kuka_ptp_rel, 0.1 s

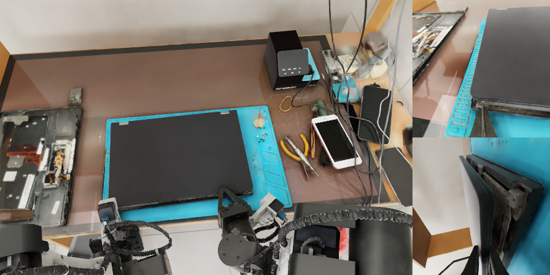R joints 74 116 21 67 55 116, 223 -36 40, 93 26 -26, -26 -3 -96, 12. L joints -74 94 13 -7 -65 -83, 185 217 15, 88 23 -42, 22 -97 -7, 0. Camera -3 13 718, 49 -2 -87, -4 -100 0

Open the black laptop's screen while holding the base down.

R: PTP_REL {A1 0.08, A2 0.01, A3 0.08, A4 -0.20, A5 0.11, A6 0.15}
R: GRIP(5.7)
L: PTP_REL {A1 -0.02, A2 -0.11, A3 -0.14, A4 0.15, A5 -0.01, A6 0.10}
L: GRIP(0.2)
